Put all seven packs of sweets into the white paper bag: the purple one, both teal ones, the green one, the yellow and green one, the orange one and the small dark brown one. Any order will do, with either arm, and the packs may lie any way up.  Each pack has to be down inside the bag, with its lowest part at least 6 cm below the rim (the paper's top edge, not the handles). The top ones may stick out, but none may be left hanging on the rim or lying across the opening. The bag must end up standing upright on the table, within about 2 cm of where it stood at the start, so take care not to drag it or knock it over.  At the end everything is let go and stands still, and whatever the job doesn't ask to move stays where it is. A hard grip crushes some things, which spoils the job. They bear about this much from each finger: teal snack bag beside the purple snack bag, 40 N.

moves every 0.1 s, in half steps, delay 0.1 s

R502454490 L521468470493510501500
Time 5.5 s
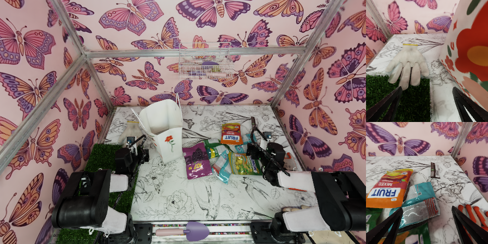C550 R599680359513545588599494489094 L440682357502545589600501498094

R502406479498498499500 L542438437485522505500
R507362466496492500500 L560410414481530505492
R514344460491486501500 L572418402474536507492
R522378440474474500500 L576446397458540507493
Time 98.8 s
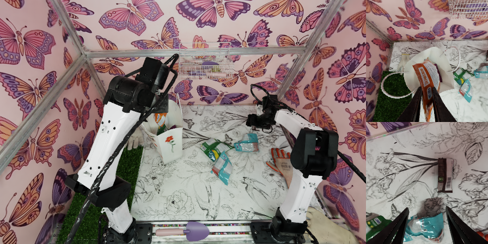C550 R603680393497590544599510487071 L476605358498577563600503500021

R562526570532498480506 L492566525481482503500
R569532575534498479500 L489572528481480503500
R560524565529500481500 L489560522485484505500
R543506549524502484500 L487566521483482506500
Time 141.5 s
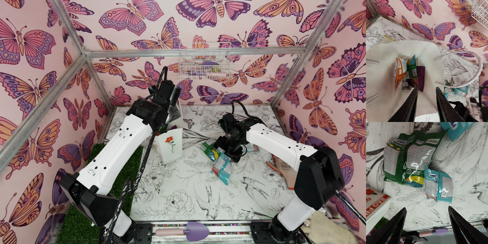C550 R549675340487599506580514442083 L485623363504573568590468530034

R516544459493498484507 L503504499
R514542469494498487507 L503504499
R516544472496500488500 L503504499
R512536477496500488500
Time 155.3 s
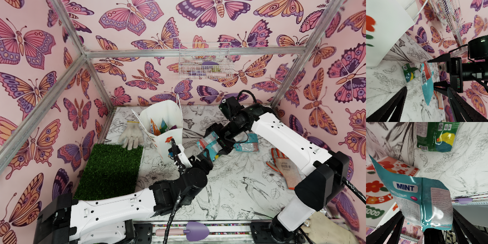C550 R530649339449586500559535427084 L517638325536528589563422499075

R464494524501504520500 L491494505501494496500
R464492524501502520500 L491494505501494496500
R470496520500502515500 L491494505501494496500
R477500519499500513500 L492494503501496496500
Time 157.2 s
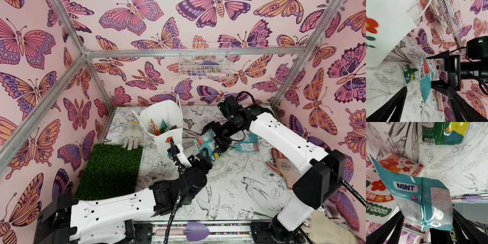C550 R526649341443582500554538425084 L516638325534527590562422500075

R488498513503498508500 L498496499
R489498511502498505500 L498496499
R490498509 L498496499
R490500509 L498496499
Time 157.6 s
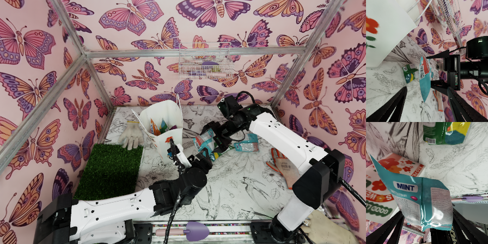C550 R525649341442582500554538425084 L516638325534527590562422500075

R492500510 L498496499
R492500510 L498496499
R492500510
R492500510
R492500510
R492500510
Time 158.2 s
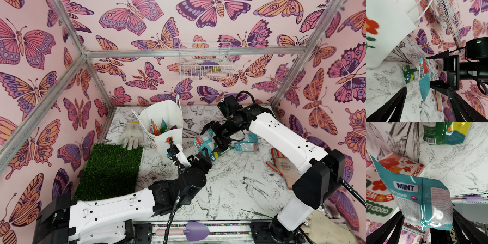C550 R525649342442582500554538425084 L516638325534527590562421500075

R493500508
R493498506
R496496505
R497496503
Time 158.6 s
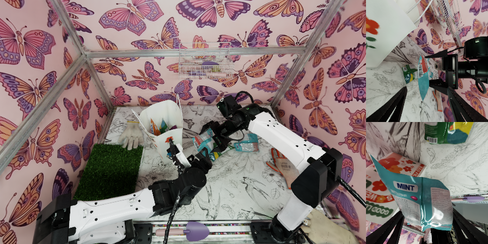C550 R524649342441581500554539425084 L516638325534527590562421500075

hold
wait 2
L508510523
L515520543
L519522544
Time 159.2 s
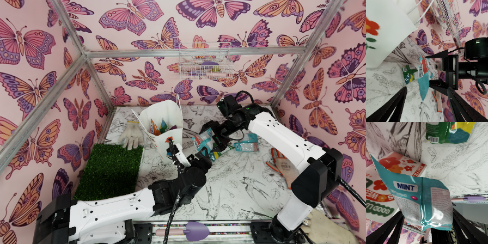C550 R524649342441581500554539425084 L515638328532526591561421501075

L529522540499506502495
L533510530500508500495
L533506530501508498495
L532498528501508498500
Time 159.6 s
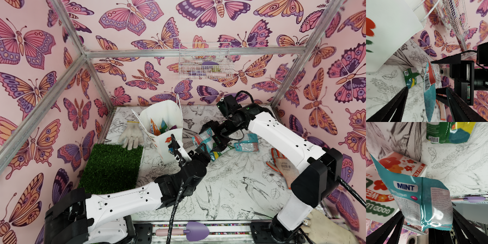C550 R524648343441581500554540425084 L516643333530528591562422503071

L531490525503508497500
L529482518504508495500
L530482516504508495495
L529484518503508497495
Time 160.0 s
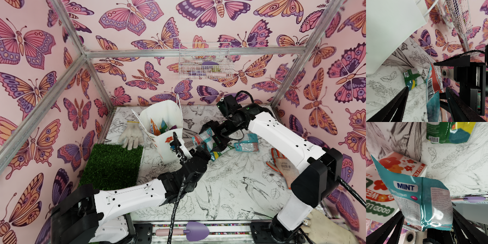C550 R524648343441581500554540426084 L517645336531528591563422503068

L530486523503508497494
L530488523503506499494
L528486516503506497494
L526484510503508497494
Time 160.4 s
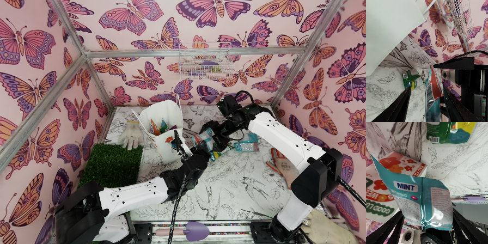C550 R524648343441581500554540426084 L518645339531528591563422503059

L523482507501508496494
L521484506501506498494
L519484506503506499494
L519486506503506499494
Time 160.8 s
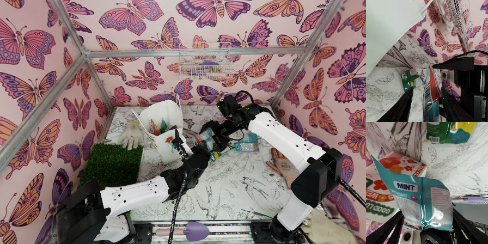C550 R524648343441581500554540426084 L519645339531528591562422503051

L519488506501506498494
L519486506501506498494
L519488506501506498494
L517488505503506499494
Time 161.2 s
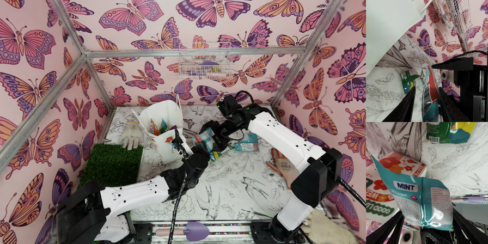C550 R524648343441581500554540426084 L519645339531528591562422503042

L517488505503506499494
L517488505503506499494
L517488505501506498494
L517488505500506500494
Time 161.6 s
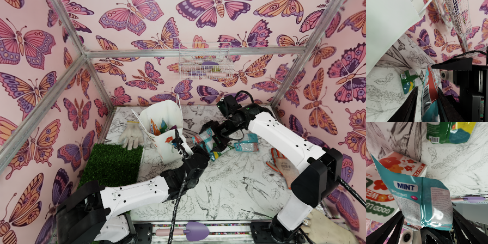C550 R524648343441581500554540426084 L519644339532527591562421502034

L516490504500504500494
L514492503500504500494
L512496503499504502494
L512498503499504502494
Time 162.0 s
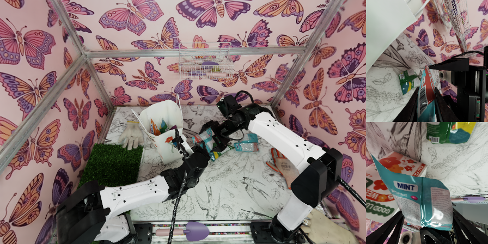C550 R524649343441581500554540426084 L519643340533527591561421502024

L512498503499504502494
L512498503499504502494
L510500502499504502494
L510500502501502503494
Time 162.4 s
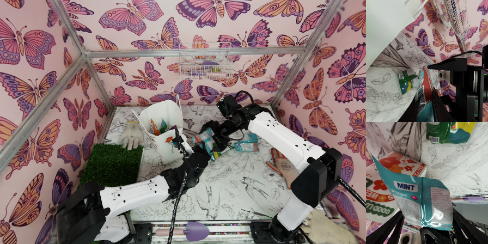C550 R524649343441581500554540426084 L520643340533527591560420501017

L510500502500502504494
L509500504499502502494
L509500504499502502495
L510500502501502503495
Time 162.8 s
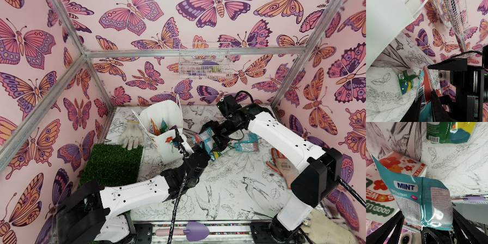C550 R524649343441581500554540426084 L520643340533527591560420501014

L510500502501502503507
L510500502
L510500502
L510500502
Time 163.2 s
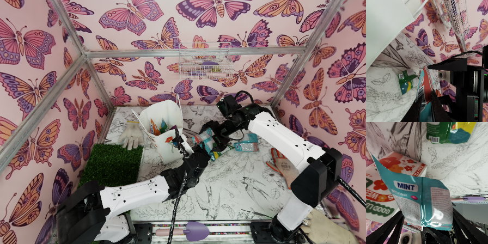C550 R524649343441581500554540426084 L520643340533526591560420501013

L510500502
L508500501
L506500500
L504500500
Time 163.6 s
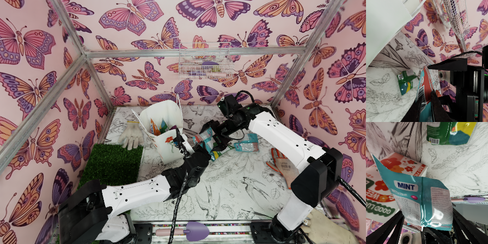C550 R525649343441581501554540426084 L520643340533526591561420501013

L505500498
L505500498
L503500499
hold
L503500497
L503500497
L505500498
L503500499
hold
L503500497
L503500497
L503500497
L503500497
L503500499
hold
R500500500502500501514
R500500500502500501511 L503500497
